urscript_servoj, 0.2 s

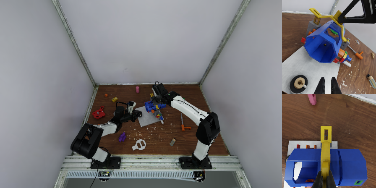R joints 35 104 93 -43 12 13, 406 -54 190, 57 16 -81, 31 -95 3, 8. L joints -21 87 30 36 36 -14, 325 74 135, 49 -82 -29, -70 -57 42, 12. Camera -130 49 910, 64 2 -77, 0 -100 -2
servoj([0.6137, 1.8202, 1.6236, -0.7521, 0.2070, 0.2311]) # right
rq_move(232) # right
servoj([-0.3654, 1.5189, 0.5196, 0.6270, 0.6245, -0.2391]) # left
rq_move(222) # left

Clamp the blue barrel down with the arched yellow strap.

servoj([0.6108, 1.8140, 1.6030, -0.7634, 0.1844, 0.2321]) # right
rq_move(255) # right
rq_move(224) # left
